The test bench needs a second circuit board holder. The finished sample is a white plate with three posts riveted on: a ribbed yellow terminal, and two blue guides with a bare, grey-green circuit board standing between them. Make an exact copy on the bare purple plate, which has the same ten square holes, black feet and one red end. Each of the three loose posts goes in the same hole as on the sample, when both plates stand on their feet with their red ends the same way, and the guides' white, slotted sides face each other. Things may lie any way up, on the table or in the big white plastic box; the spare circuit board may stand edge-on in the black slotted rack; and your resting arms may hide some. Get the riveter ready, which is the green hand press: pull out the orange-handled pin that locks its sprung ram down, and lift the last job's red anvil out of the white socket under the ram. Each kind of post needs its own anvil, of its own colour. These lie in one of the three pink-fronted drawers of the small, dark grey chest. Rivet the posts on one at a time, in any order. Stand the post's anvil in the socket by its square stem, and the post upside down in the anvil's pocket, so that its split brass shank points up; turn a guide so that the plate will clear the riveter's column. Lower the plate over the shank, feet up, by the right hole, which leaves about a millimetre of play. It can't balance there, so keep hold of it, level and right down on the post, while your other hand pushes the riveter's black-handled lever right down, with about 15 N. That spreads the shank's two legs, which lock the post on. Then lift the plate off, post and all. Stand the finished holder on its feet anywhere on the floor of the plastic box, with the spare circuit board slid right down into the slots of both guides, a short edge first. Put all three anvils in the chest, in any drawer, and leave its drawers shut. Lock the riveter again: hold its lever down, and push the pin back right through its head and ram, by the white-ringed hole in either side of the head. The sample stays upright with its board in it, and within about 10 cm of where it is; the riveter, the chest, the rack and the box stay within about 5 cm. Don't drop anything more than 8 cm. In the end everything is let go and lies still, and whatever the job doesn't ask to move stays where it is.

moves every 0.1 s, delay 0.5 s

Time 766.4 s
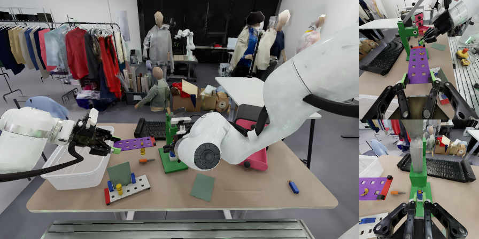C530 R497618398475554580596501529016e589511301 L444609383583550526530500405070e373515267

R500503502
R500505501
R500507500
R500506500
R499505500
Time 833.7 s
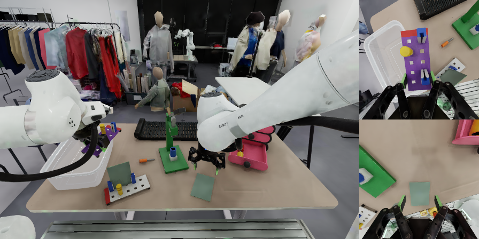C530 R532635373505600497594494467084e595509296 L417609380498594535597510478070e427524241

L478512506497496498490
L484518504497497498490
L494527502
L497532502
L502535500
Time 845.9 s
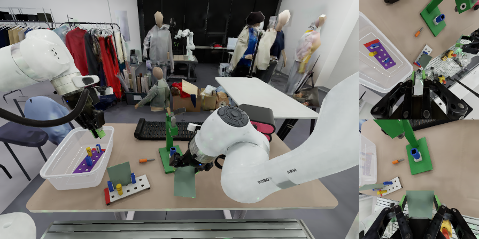C530 R504618361469587539595528514080e606508279 L432589372533593487586464464025e416512263

R476477497509491504490 L521488493496505495500
R473475496509491504490 L522487494496505495500
R475477498508492504490 L521487494496505495500
R473476500507491503490 L521487493495505496500
R473476502507491503490 L521488494495505496500
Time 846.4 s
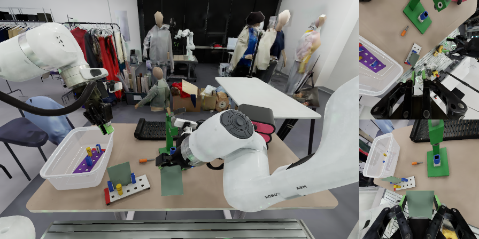C530 R492609357457579545590531532080e604508276 L442583369538589476580455461025e412511267

R483485502504494502490 L514491497498503497500
R485485502503495502490 L512492497498503497500
R486484503504495502490 L513492495498503497500
R484483504504495502490 L514492496497503497500
R488488503503496501490 L511494497498502498500
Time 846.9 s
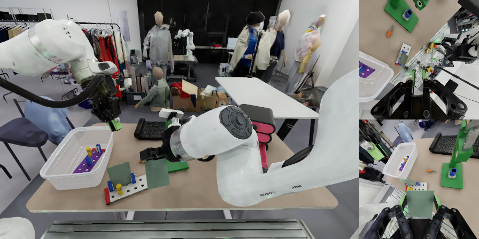C530 R478597356444568547580531551080e601508276 L452577366542584465573446458025e411510272

R491490503502497501490 L509495497498502498500
R492492501 L508495498
R494493501501498501490 L507496498499501498500
R495494501502498501490 L506497498
R495493502 L506497498499502498500
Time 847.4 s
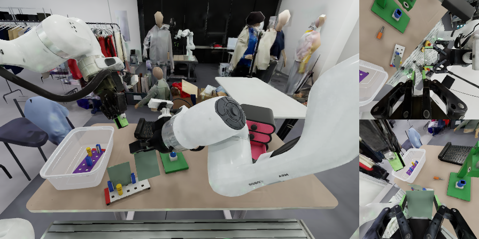C530 R471590358438564546575530559080e599508279 L457573364543581459569442457025e410510275

R495494502501498500490 L507497498
R494493501501498500490 L507497499
R496495501 L506497499
R498497500 L504498499
L503499499
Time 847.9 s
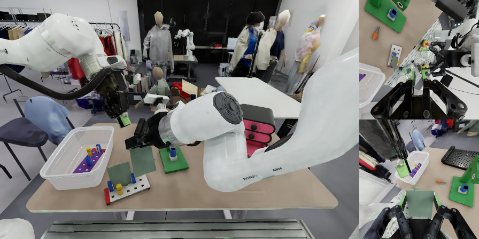C530 R468586359436562545572530562080e598508282 L459572363544579457567440456025e410510276

L502500499
L502500499
L502500499
L502500499
hold
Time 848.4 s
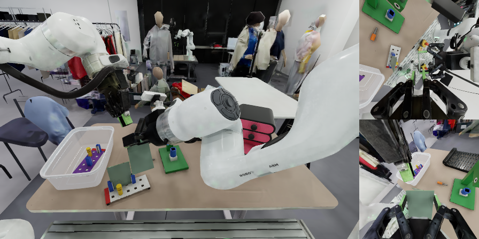C530 R466585359435561544571529564080e598508283 L460571363544579457566439456025e410510277

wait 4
L502504498499501500500
L504508496
L507515493
L508517492500500499500
L507515492
L505511494
L505508496
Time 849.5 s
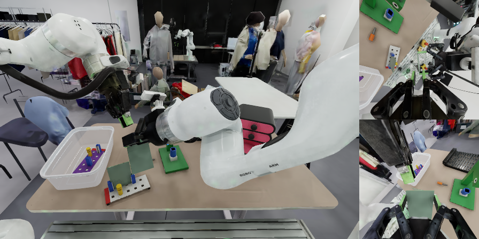C530 R466585359435561545571529564080e598508283 L462572362543578455565438456025e410510276

L505507496
L504506496
L503505497
L502504498
L503504498
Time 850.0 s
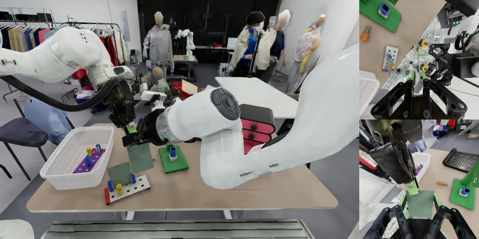C530 R466585359435561545571529564080e598508283 L465579359544578455565438456025e411510274

L503504497
L503504497
L502502499
hold
hold
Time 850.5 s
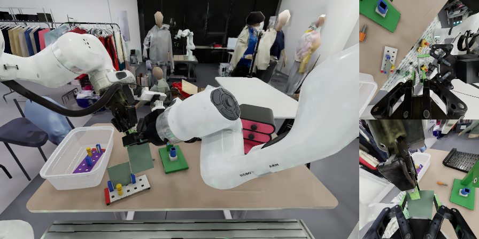C530 R466585359435561545571529564080e598508282 L466582357544578455565438456025e411510273

hold
L501500500500500500474
L501500500500500500474
L500500500500500500477
L500500500500500500486
L500500500500500500495
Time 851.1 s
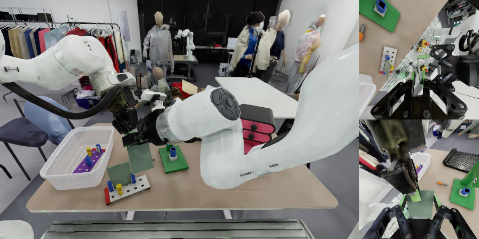C530 R466585359435561545571529564080e598508282 L467583357544578455565438456025e411510273

hold
hold
hold
hold
hold
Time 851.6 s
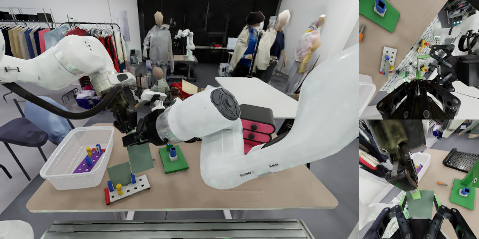C530 R466585359435561545571529564080e598508282 L467583356544578455565438456002e411510272

hold
hold
hold
hold
hold
hold
R500500500500500500514
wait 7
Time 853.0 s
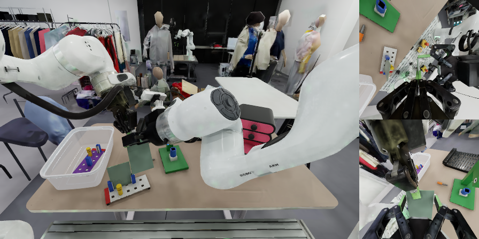C530 R466584359435561545571529564084e599508282 L467583357544578456565438456002e411510272

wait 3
R504496498
R508492495
R517485488
R522481484
R521483486 L499500501
R516488490 L498500501
R506502501500504498500 L491501505503497503498
R501511509501508497500 L484501509506495506498
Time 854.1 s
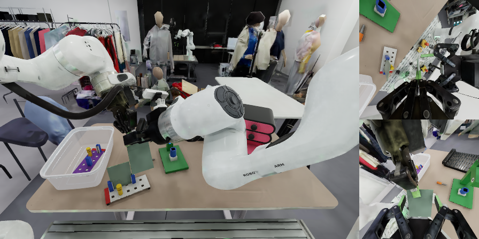C530 R469581357435561545571529564084e603508280 L467583357544578455565438456002e411510272

R496519517502513495500 L476502514509492509498
R495523520502516494500 L472503516510490510498
R496523522503517493500 L470504518511490511498
R496523521503517494500 L470504517510490511498
R499524521503517495500 L471504517510490511498
